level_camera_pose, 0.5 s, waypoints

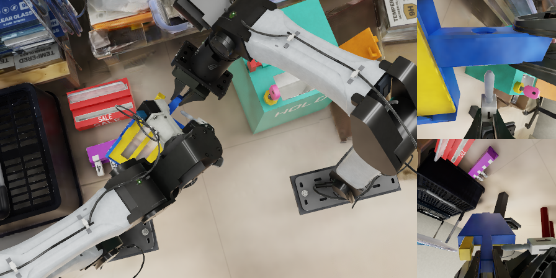R -53 831 218, -53 75 -39, 80 30 -52, 14. L -4 863 162, 35 75 57, 56 -65 51, 13. Camera 1157, 0 99 17, 100 0 0
R487708304447575461580530448014 L499716290535575557556435551013

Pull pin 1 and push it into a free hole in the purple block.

R487709305448577462580529448000 L499717290534575557555435552000
